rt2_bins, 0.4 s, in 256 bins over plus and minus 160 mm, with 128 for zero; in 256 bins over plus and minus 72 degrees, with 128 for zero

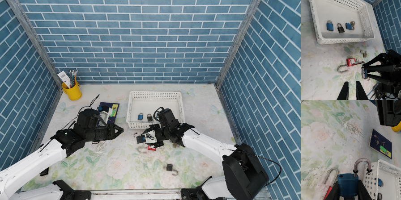R 239 -31 138, 15 75 -65, 88 21 44, 30. L 251 75 196, 45 -66 -60, -23 -74 63, 13. Camera -130 -51 868, 64 -2 -77, -1 -100 1

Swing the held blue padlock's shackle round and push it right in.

0 131 132 124 130 126 129 255 128 128 128 128 128 128 219
